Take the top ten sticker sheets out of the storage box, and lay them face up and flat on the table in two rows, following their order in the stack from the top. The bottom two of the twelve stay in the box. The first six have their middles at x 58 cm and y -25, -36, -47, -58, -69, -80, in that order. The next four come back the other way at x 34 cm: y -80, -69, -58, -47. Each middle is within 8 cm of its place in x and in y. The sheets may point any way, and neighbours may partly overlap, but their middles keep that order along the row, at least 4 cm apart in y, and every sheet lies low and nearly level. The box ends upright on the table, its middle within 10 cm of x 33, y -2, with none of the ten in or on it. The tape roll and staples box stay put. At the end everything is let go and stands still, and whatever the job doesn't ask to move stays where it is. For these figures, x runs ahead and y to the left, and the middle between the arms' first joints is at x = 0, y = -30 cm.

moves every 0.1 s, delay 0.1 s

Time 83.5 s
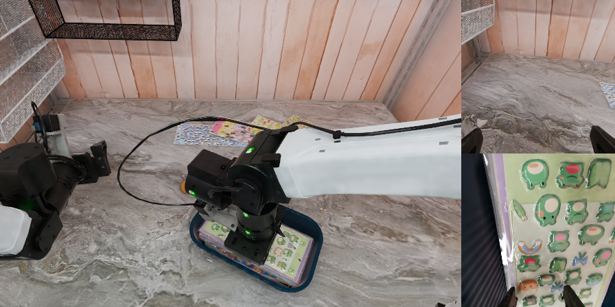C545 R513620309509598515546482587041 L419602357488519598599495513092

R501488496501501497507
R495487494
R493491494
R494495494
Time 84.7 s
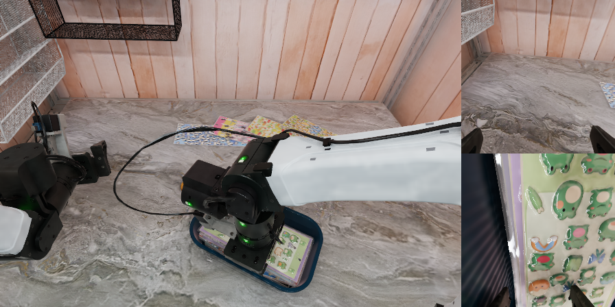C545 R514622306513598514545481587050 L419602357488519598599495513092

R496504500
R497504500
R497503500
R497503500
R497503499
R497503500
R497503500
R497504500
R497503500
R497503500
R497503500
R498503502
R499503504
R501503507
R502503509
R503503510
R503504510
R503504507
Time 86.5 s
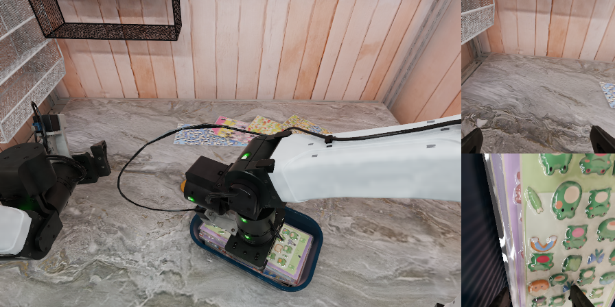C545 R514622308512598515545481587050 L419602357488519598599495513092

R502504505
R501503502498501501500
R501502501496501503500
R501502501496501503500
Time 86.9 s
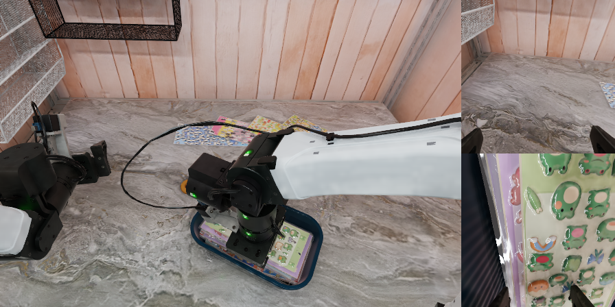C545 R514622310512598515545482587050 L419602357488519598599495513092

R501502500497501502500
R500503499
R500503499
R501503500
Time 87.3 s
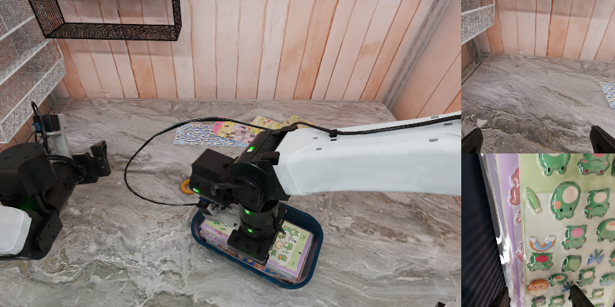C545 R514622310510599513546484588050 L419602357488519598599495513092

R500503500
R500503500
R500503500
R500503500
R500503500
R500503500
R500503500
R500503500
R499503497501501499489
R498503495503501498489
R496503492505501497484
R496503491507501496489
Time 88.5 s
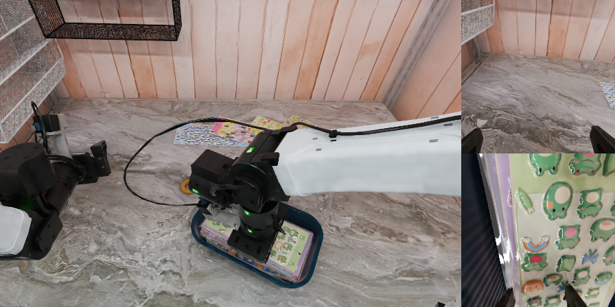C545 R514621310511598515545481587040 L419602357488519598599495513092

R496504491509502495487
R497504492510502494492
R498504492512503493490
R498503493513503493493
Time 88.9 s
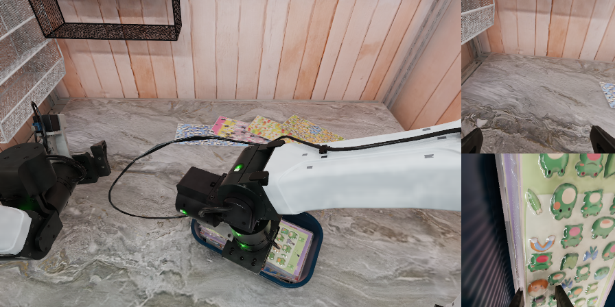C545 R513621308516595525543470585024 L419602357488519598599495513092

R499503493515503492492
R499503493516503491495
R499500494515503492500
R500497495513503493500
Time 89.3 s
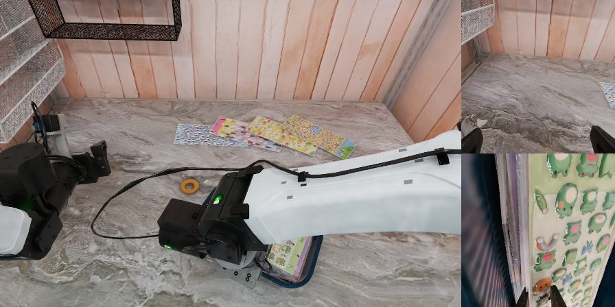C545 R513622308524588541539452579017 L419602357488519598599495513092

R499496494510503494483
R499496493510503495484
R498493493509502495487
R498490494507501496489
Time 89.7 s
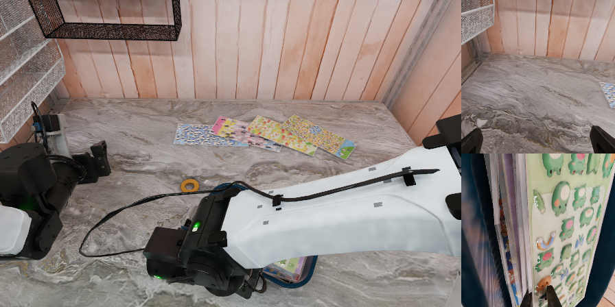C545 R513621307530580552535440572011 L419602357488519598599495513092

R498486494506501498490
R498481494505501499491
R499474496506501500491
R499468499507501500492
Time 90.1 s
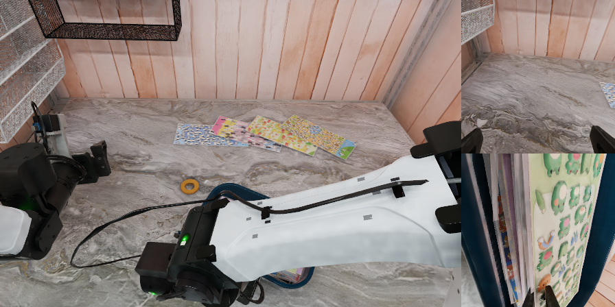C545 R513619306533576556533436569008 L419602357488519598599495513092

R503459505508501500492
R505450510509501500493
R507446513509501500493
R508445514510500500494
